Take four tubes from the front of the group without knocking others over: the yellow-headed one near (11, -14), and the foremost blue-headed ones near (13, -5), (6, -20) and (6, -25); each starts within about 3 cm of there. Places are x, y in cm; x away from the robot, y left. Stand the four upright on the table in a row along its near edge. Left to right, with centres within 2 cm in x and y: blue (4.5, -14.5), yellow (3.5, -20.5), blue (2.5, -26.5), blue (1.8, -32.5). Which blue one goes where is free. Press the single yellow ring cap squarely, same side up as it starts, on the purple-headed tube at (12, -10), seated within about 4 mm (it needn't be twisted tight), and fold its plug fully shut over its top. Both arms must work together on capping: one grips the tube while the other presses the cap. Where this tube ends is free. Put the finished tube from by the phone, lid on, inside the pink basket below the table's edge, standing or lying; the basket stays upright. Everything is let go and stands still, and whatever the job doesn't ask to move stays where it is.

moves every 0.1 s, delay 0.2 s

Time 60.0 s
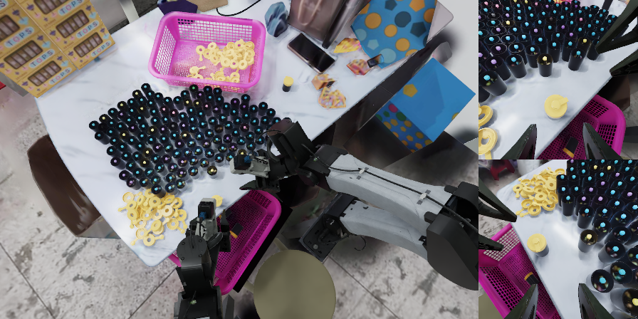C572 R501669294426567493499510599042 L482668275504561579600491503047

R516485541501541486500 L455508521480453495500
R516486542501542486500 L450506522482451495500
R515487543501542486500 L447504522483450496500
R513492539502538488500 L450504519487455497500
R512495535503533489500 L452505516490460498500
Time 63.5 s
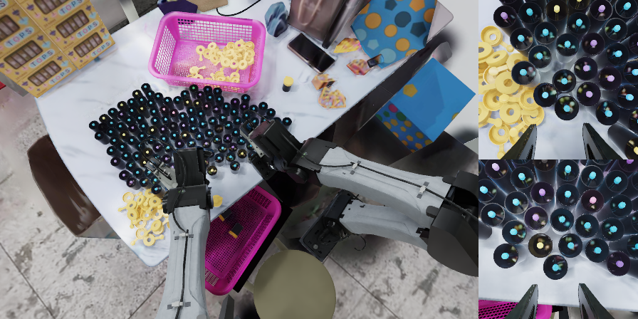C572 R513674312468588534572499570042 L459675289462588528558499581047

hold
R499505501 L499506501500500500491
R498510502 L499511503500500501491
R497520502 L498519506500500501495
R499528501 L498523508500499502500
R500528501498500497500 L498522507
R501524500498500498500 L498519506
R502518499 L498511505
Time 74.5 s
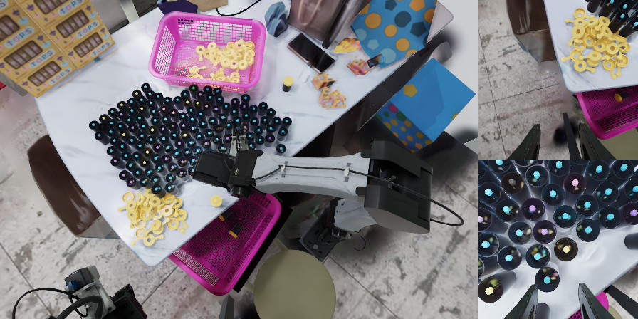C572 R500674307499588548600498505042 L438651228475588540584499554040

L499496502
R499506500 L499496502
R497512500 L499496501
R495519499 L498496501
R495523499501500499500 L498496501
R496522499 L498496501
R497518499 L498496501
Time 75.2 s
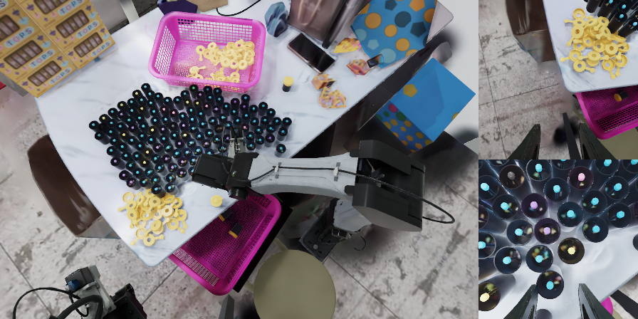C572 R498679307499587548600498506042 L438651228475588541584499554040

R498512500 L498496501
R498508500 L498496501
R499504500 L499497500
hold
hold
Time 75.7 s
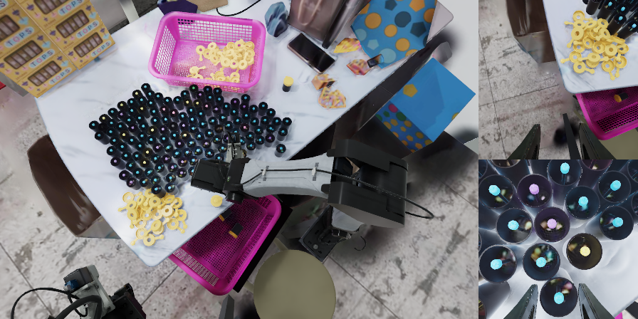C572 R497685306500587549600497506042 L437650228475588541584499554040

hold
R500500500501501500479
R500500500500501500479
R500500500500501500490
R500500500500500500495
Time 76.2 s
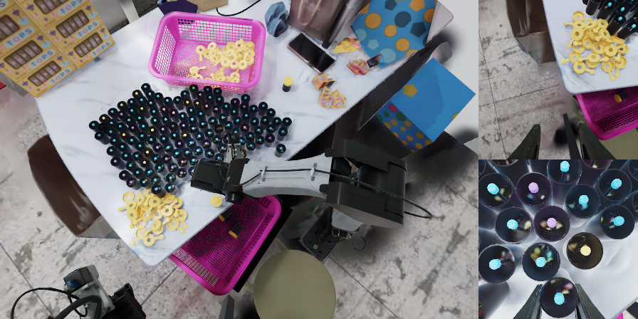C572 R497685306500587549600497506027 L437650228475588541585499553040

R500500500500500500495
R500500500500500500495
R497484494500500501505
R494468487501500503500
R507471486499490504500
R516476491498481508500
R535487503499470504500
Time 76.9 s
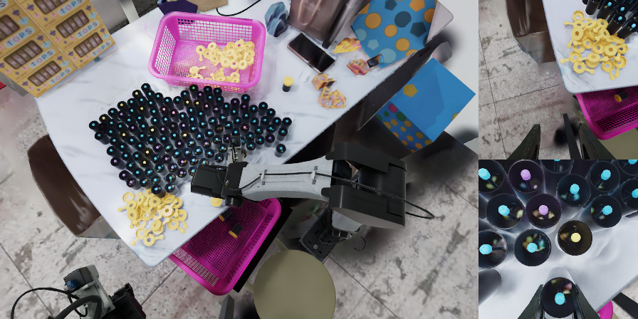C572 R499681303500587549600495508027 L437650228475588541585499553040

R543496511499462499500
R544498517501456497500
R541499516501451496500
R523510507499459495500
R504521498497467495500
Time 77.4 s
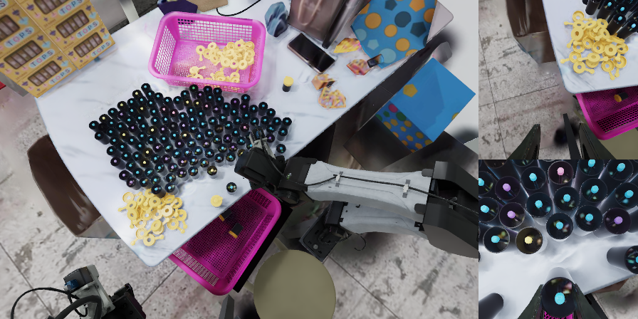C572 R518679310478586545592502540027 L437650228475588541585499553040

R493519492498480496500
R494513492499492497500
R495503496500497500500
R496499499
R498498500
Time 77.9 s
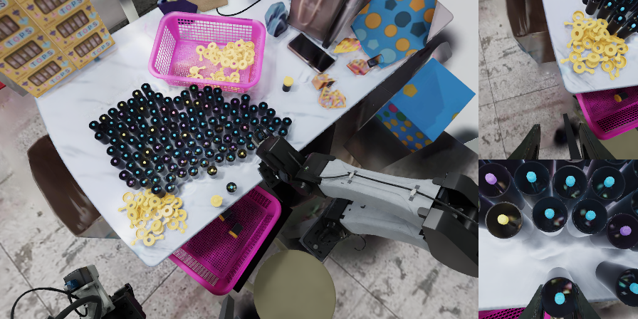C572 R519685309474588539580498559027 L437650228475588541585499553040

R498498500
R498498500
R498499500
R498498500
R498498500
R498499499
R498499499
R498499499
R498499499
R498498499
R498499499
R498499499
R498499499
R498499499
R498498499
R498499499
R498499499
R498499499
R498499499
R498499499
R498499499
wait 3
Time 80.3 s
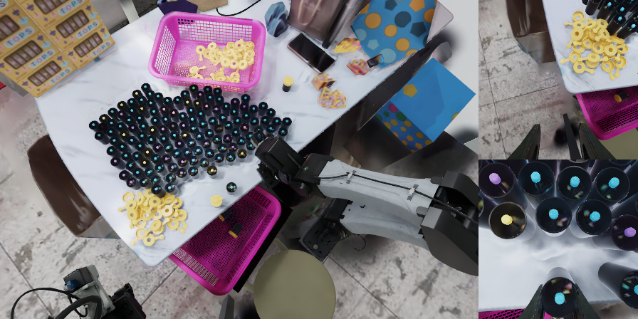C572 R519685309473588539580498560027 L437650228475588541585499553040

hold
hold
R500478499501500502517
R500457498502500503517
R483450496502502503510
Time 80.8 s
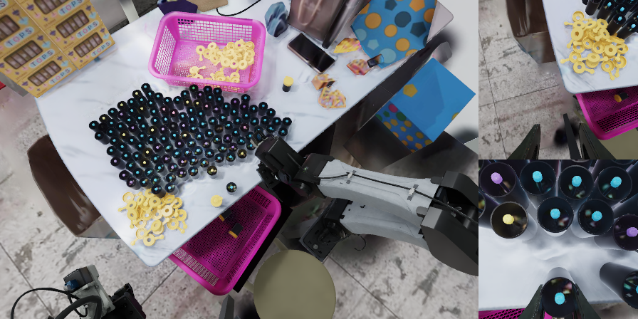C572 R520684308474589538580498560033 L437650228475588541585499553040

R464452497503504503500
R447470497502508503500
R437482502502512504500
R434487503502514503500
R434485503503515502500
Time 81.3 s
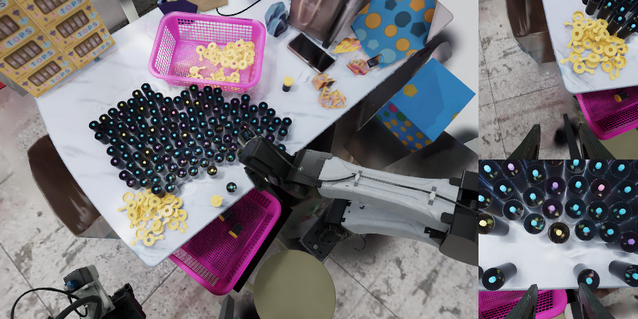C572 R505671303472589537580500561043 L437650228475588541585499553040

R443490503503514502500
R454497505503513502500
R478511506503510499500
R495521505502507497500
R501516506503505498500
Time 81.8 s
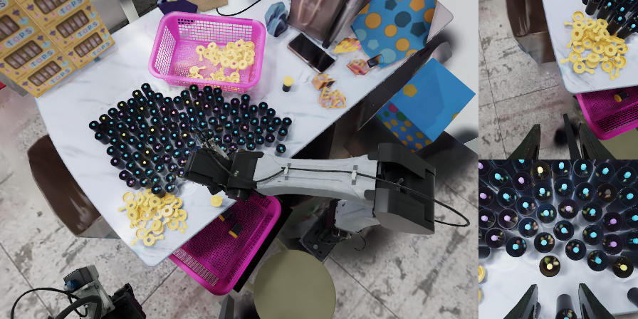C572 R483671302476589540586501551043 L437650228475588541585499553040

R504510505503503497500
R506507504503502496500
R505506504502502496500
R505506504502502496500
R505506504502502497500
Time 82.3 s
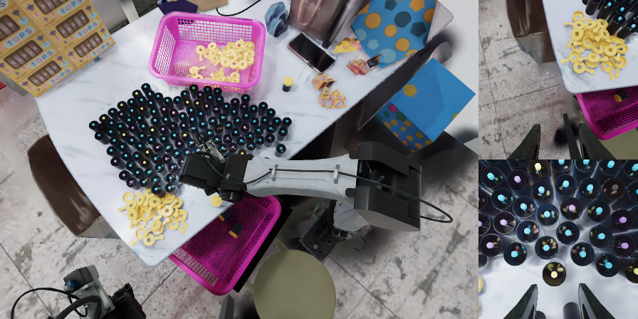C572 R482673302476588541588502548043 L437650228475588541585499553040

R504505504502501497500
R505505504502501496500
R505505504502501496500
R504505504502501496500
R504505504502501496500
R504505504502501497500
R504505504502501497500
R505505504502501496500
R505505504502501496500
R504505504502501497500
R504505504502501497500
R505505504502501496500
R505505504502501496500
R504505504502501497500
R504505504502501497500
R505505504502501496500
R505505504502501496500
R504505504502501497500
R504505504502501497500
R505512505503501495500
R505519505504502494500
R504527505504502494500
R503530504504502495500
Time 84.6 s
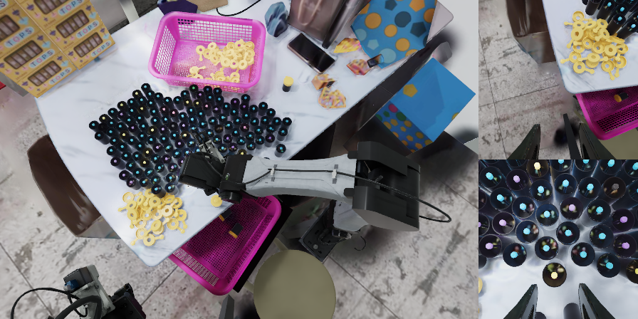C572 R481675302477588541588501548043 L437650228475588541585499553040

R503527504503501495500
R503523503503501495500
R504517503503501496500
R504514503503501496500
R503508503502501497500
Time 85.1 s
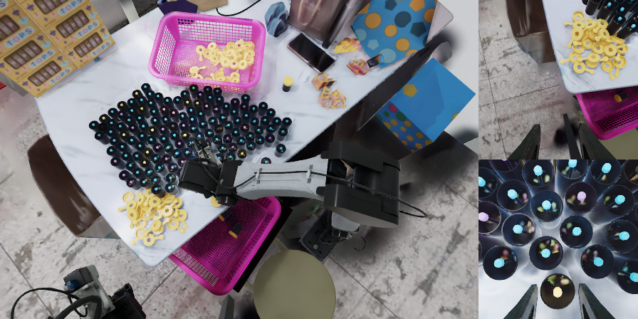C572 R480683302478588542588499548043 L437650228475588541585499553040

R501504502501501498500
R501503503
R501502503
R501502503
R501502503
R501503503
R501503503
R501502502
R501502502
R501502503
R501502503
R501502503
R501502503
R501502503
R501502502
R500500502
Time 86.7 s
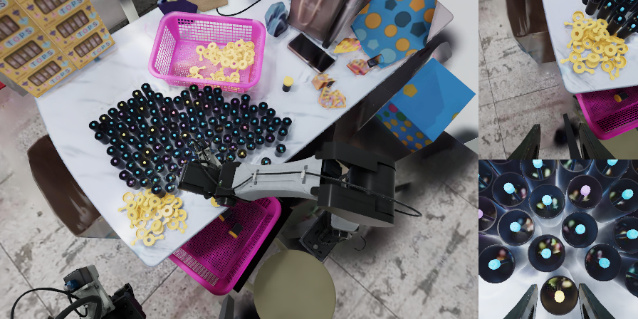C572 R480685302479588542588499547043 L437650228475588541585499553040

R500499502
R499499502
R499499502
R499499502
R499498502
R499498502
R499498502
R499498502
R499498501
R499498501
R499498501501500501478
R499498501501500501478
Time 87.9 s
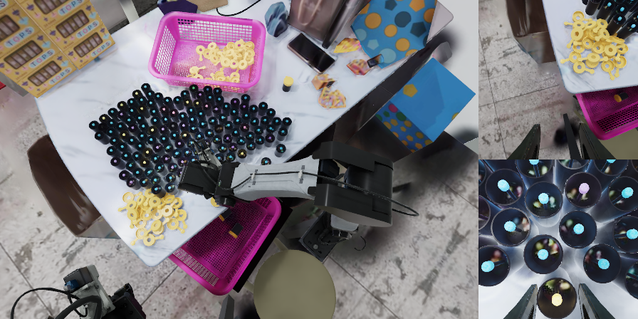C572 R481685303480588543588497547043 L437650228475588541585499553040

R499498501500500500490
R499499500500500500495
R498499500500500501495
R498499500500500501495
R497476499500500502505
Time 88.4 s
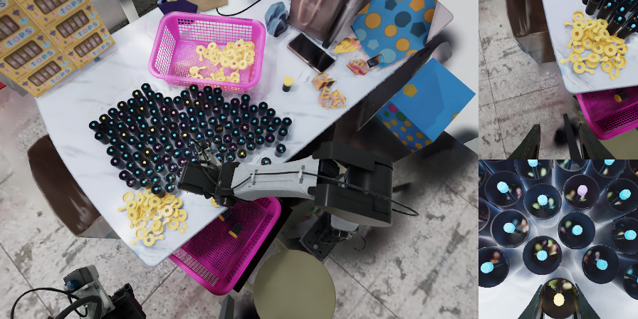C572 R481685303480588544588497547027 L437650228475588541585499553040

R495452499501500504500
R518453497499495504500
R540462495498491505500
R559482492498487502500
R566500491499485500500
R552517491499485500500
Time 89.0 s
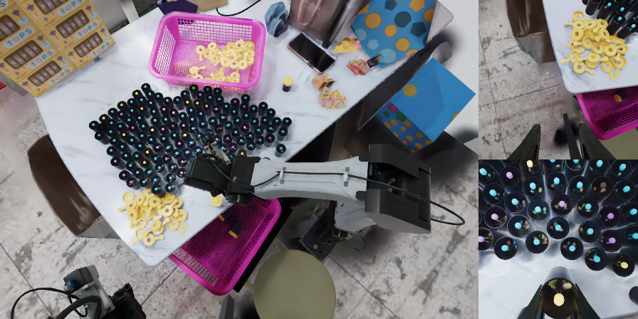C572 R491672302476587542586499551027 L437650228475588541585499553040

R538527493498485501500
R522536494497488497500
R513538494496491495500
R503526494498496497500
R503518494500500498500
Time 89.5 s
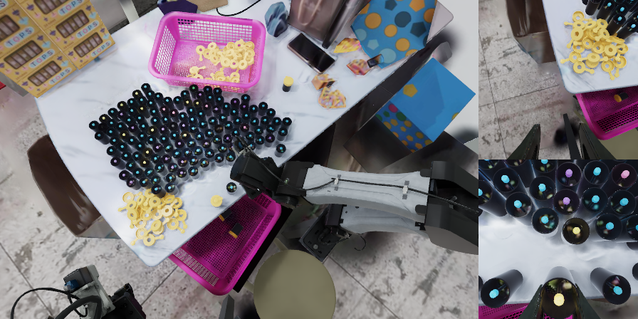C572 R506680301471587539580500560027 L437650228475588541585499553040

R503509495
R504506496
R505506497
R505506497
R505505497
